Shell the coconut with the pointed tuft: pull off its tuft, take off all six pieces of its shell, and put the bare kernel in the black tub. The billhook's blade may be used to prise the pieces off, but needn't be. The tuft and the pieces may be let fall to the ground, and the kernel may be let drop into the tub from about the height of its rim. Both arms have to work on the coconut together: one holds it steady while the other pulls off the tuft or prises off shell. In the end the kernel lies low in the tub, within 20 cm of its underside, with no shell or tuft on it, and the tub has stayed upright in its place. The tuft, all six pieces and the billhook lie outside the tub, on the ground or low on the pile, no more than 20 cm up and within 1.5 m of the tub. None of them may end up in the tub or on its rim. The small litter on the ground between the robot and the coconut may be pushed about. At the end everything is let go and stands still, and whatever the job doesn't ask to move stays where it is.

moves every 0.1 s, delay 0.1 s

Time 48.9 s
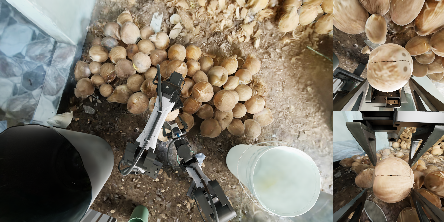C585 R502705257466518592594499535090 L501696269503599485594503535082

R504507509 L503500498
R504507509 L503500498
R504506509 L503500498
R503505506499501499478 L503499498
R501503503500501500478 L503499498
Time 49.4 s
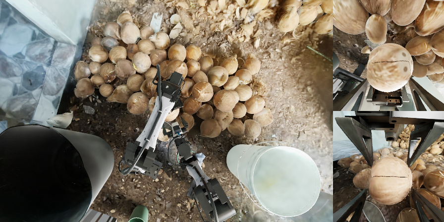C585 R504706259468519593594499533083 L501697269502599485594503535082

R499502501500500500487 L502499498
R499502500500500500488 L502499498
R499502500500500500488 L502499498
L502499498
L502499498
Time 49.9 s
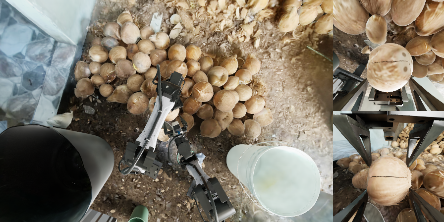C585 R504706259468519593594499533082 L501697269502599486594503535082

L502499498
L502499498
L502499498
L502499498
L502499498
L502499498
L502499498
L501499498
L501499498
L501499498
L501499499
L501499499500505498490
L501499499500510498490
L501499499501513498490
L501499499501516498490
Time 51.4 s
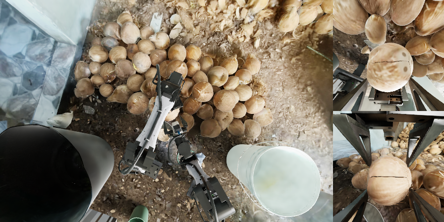C585 R504706259468519593594498533082 L501697270503599485594502534082

L500499498501519498490
L499499498501521498490
R499500499 L498499497501524498490
R497500498 L497499497501527499490
R497500496499497502490 L496500497502528499490
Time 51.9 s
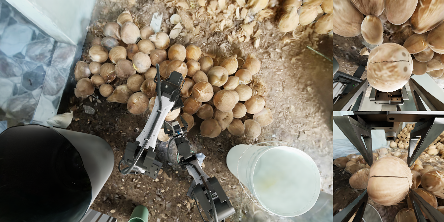C585 R504706260471518594595496531082 L502697270506599486596498529082

R497500495498497502490 L496500497502530500490
R498499491498496503490 L495500496502532500490
R498498487498496503490 L494500496502534500490
R502497481498494503490 L493500495502540500490
R508495479499494503490 L494499494502539500490
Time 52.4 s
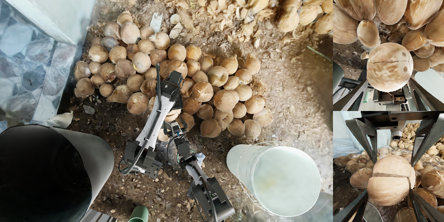C585 R504707258469519593594496533082 L503697271507599487599494510082

R516491480500491502490 L495500495502537499490
R523489483500488502490 L494500497503538499490
R529486489501483502514 L491500499505540499490
R532485496503480501511 L486501500508543499490
R533485503504482500508 L482501500510547500490
